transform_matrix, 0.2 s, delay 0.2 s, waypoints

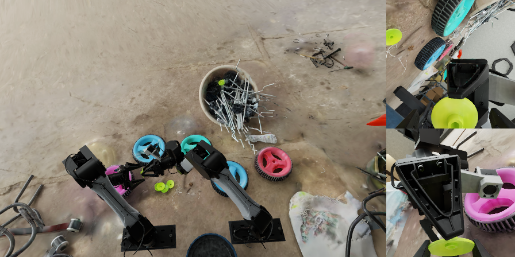R 293 257 183, -27 95 -17, 74 10 -66, 43. L 287 273 183, 31 -91 -28, 66 -1 75, 73. Camera -130 34 1160, 56 -2 -83, -6 -100 -1
right matrix: 0.611 0.742 -0.275 0.293 0.307 0.097 0.947 0.257 0.729 -0.663 -0.168 0.183; gripper: 0.043
left matrix: 0.685 0.658 0.314 0.287 0.423 -0.008 -0.906 0.273 -0.593 0.753 -0.284 0.183; gripper: 0.073

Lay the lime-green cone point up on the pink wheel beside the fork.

right matrix: 0.610 0.741 -0.281 0.293 0.305 0.108 0.946 0.258 0.731 -0.663 -0.160 0.184; gripper: 0.038
left matrix: 0.687 0.655 0.313 0.287 0.417 -0.003 -0.909 0.272 -0.595 0.755 -0.276 0.183; gripper: 0.038
